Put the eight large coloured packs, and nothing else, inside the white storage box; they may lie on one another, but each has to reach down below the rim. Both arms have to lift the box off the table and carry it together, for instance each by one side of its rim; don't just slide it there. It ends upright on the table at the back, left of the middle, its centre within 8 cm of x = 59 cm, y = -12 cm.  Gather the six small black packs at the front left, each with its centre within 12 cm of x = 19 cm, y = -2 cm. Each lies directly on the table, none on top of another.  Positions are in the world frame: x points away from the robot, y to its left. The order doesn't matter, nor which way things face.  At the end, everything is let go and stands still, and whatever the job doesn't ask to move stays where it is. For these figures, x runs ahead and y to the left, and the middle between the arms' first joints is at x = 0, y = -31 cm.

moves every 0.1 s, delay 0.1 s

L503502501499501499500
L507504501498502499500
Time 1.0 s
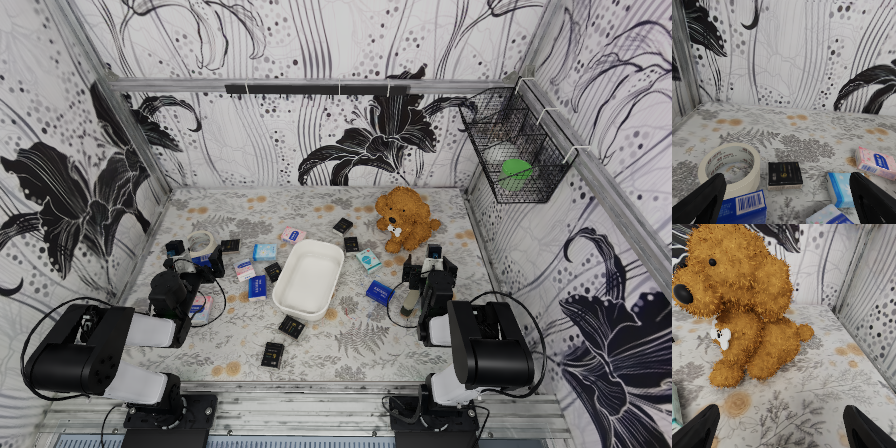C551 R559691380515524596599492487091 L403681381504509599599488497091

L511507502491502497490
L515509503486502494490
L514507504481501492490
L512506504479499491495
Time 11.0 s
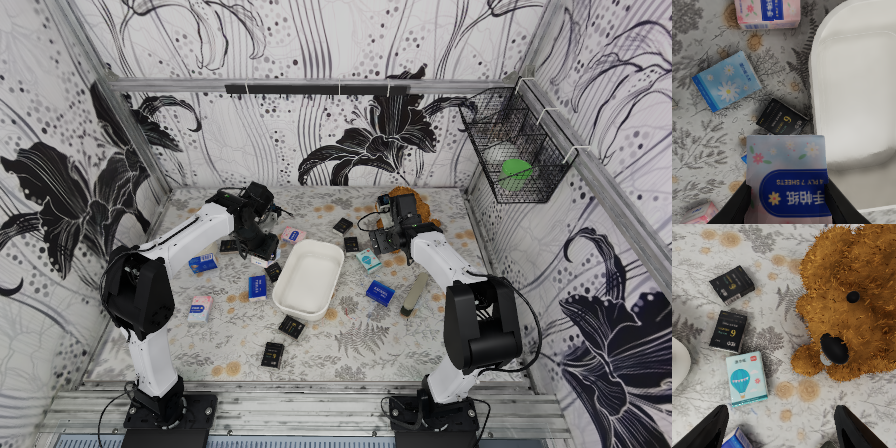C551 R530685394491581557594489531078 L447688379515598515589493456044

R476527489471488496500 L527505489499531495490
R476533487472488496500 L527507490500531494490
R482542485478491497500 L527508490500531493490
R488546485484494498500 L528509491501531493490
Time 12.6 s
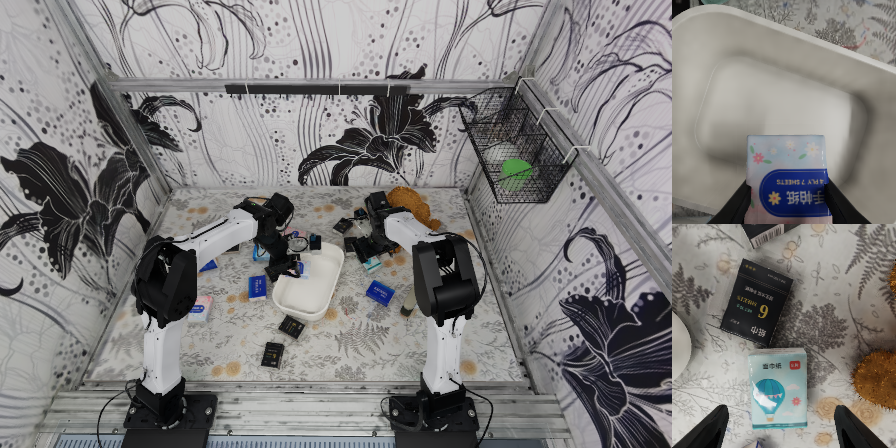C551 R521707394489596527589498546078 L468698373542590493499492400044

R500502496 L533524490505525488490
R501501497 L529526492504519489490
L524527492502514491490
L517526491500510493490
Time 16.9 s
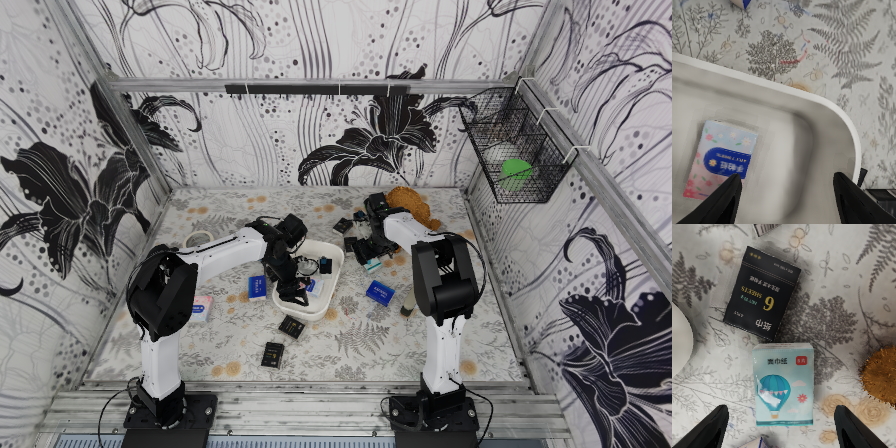C551 R520708393489596524588499547078 L474701355540590484500482402068

L483480489500471513500
L483480490500471512500
L482482489501470512500
L482483489502470512500
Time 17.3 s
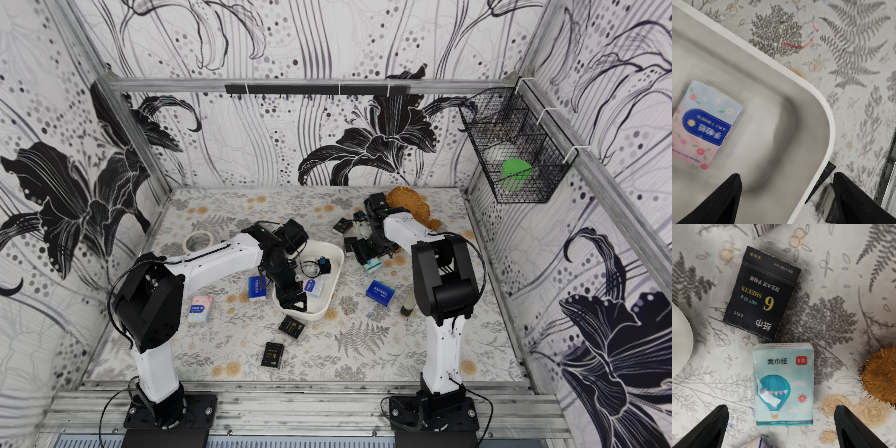C551 R520708393489596524588499547078 L471698349533594488526479406068

L482485488503470512500
L482487488504470511500
L481490489505469510500
L481493490506468510500
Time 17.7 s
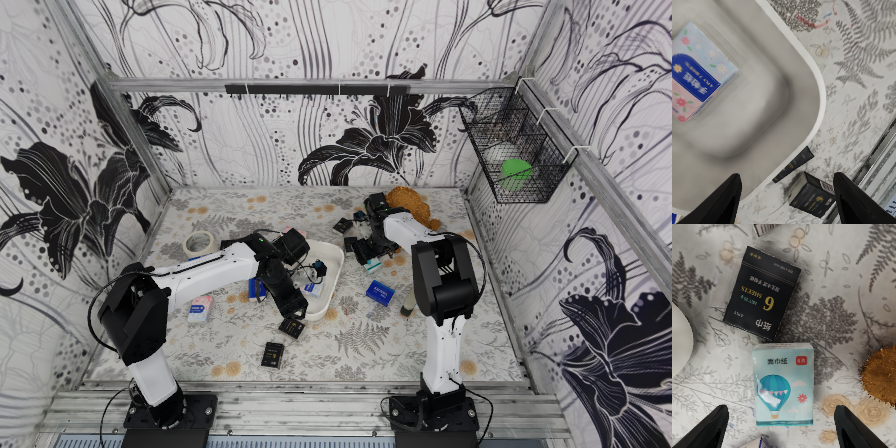C551 R520708393489596524588499547078 L468697343524597493551481416068

L482495491507468509500
L484497493509468508500
L485498495511468506500
L486498497512468505500
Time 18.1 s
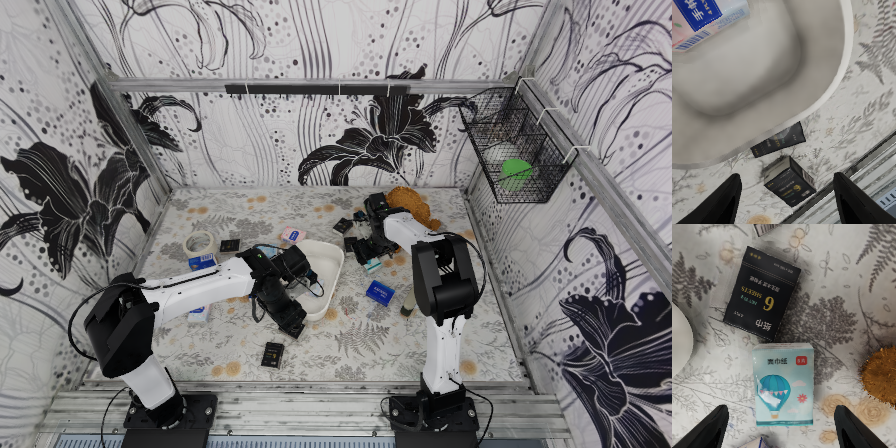C551 R520708393489596524588499547078 L464699335515599497573487433068

L487498498514468503500
L488498499515468502500
L488499498516468501500
L488500498517468500500
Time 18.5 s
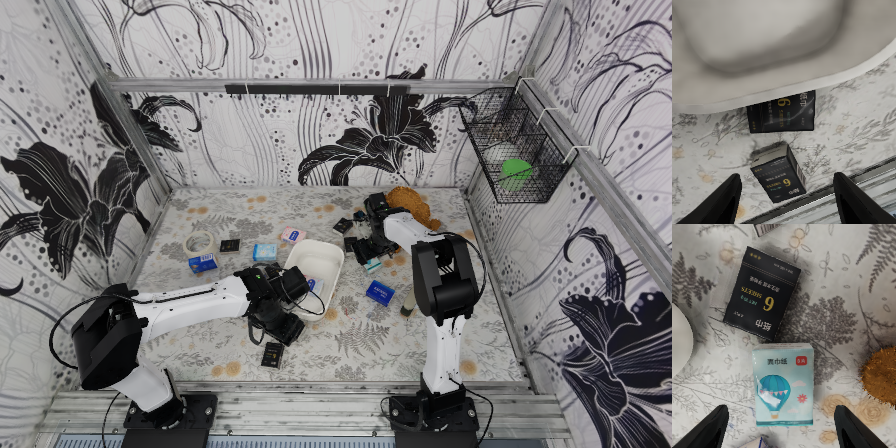C551 R520708393489596524588499547078 L460703328507600505588496453068

L488501497517473498500
L489500498516478497500
L491498500515483496500
L494496504514486496500
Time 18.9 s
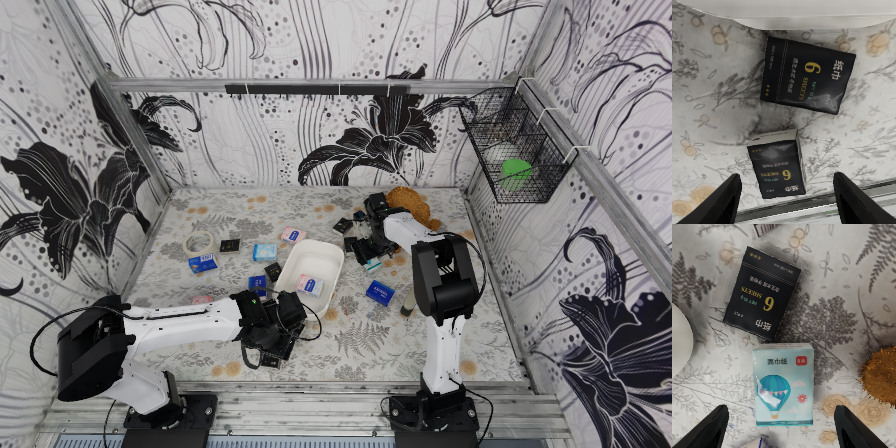C551 R520708393489596524588499547078 L456708322503599513596501472068

L495495506513489496500
L496494507512491497500
L497493507511492497500
L498491510511494497500
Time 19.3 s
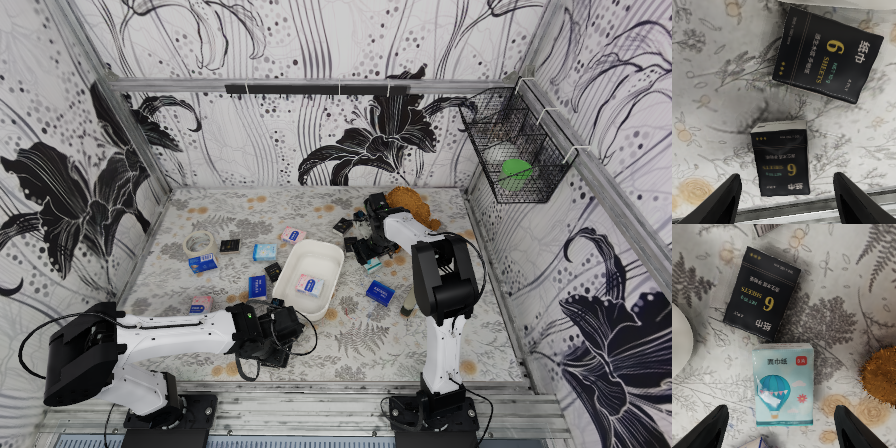C551 R520708393489596524588499547078 L454710318503598517598501480068

L497492509510495497500
L497492509510497498500
L496493507509498498500
L497492508509499498500
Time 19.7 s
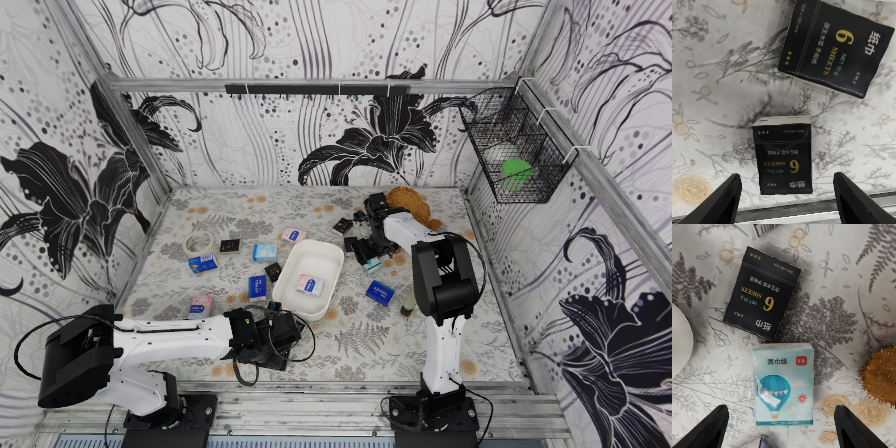C551 R520708393489596524588499547078 L453711317503598519598500482068

L498491510509498498500
L500490512509498498500
L500489513509498499500
L500490512508498499500
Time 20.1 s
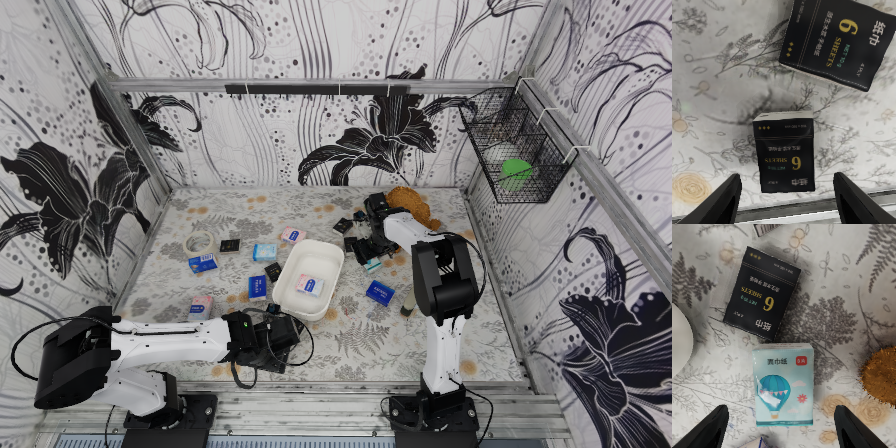C551 R520708393489596524588499547078 L453712316504598519598499482068

L499490512508498499500
L500490511507498499500
L500492509506499499500
L500496506504499500500
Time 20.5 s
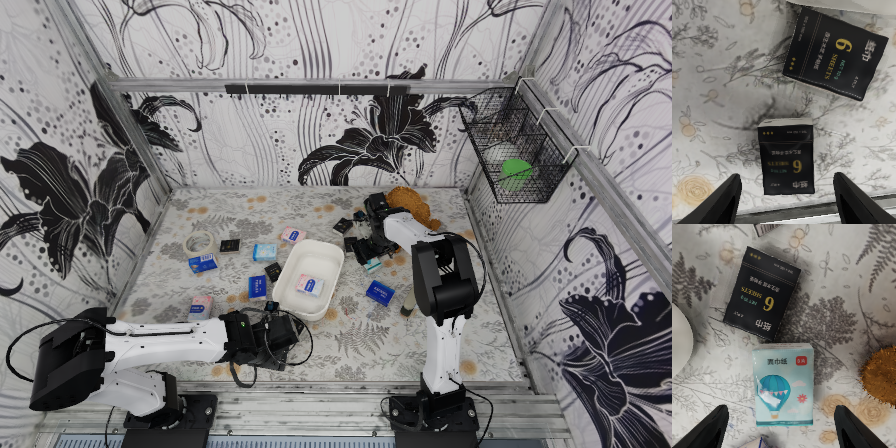C551 R520708393489596524588499547078 L453710318505597524599499483068

L500498503
hold
hold
hold
